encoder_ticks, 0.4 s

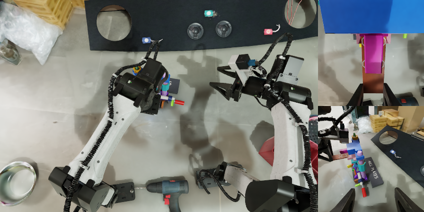R joints -25 78 71 -51 -66 -56, 329 -214 296, 57 74 -35, 79 -62 -1, 59. L joints -35 101 100 -80 -4 -16, 294 34 206, 16 -3 -99, -33 -94 -2, 29. Camera 87 17 829, 30 -5 -95, -15 -99 0
1763,2938,2851,1465,1294,1409,59,1646,3199,3184,1138,2004,1869,29

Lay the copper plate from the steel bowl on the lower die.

1763,2938,2851,1465,1294,1409,60,1647,3198,3176,1151,2005,1869,0
